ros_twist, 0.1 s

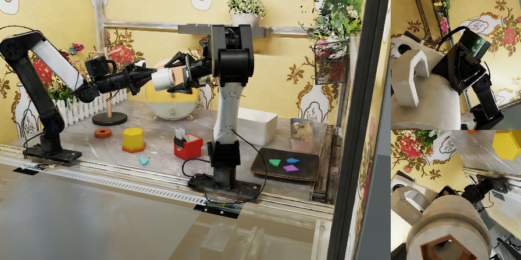R 195 -50 273, -10 93 -34, -50 -34 -80, 86. L 183 1 290, 26 -93 25, -30 17 94, 9. Camera -887 -568 528, 87 34 -34, 37 -93 0

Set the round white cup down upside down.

right_twist: {linear: {x: -0.002, y: 0.026, z: -0.013}, angular: {x: 0.00, y: 0.00, z: 0.00}}
right_gripper: {position: 0.086}
left_twist: {linear: {x: 0.000, y: 0.000, z: 0.000}, angular: {x: 0.00, y: 0.00, z: 0.00}}
left_gripper: {position: 0.000}
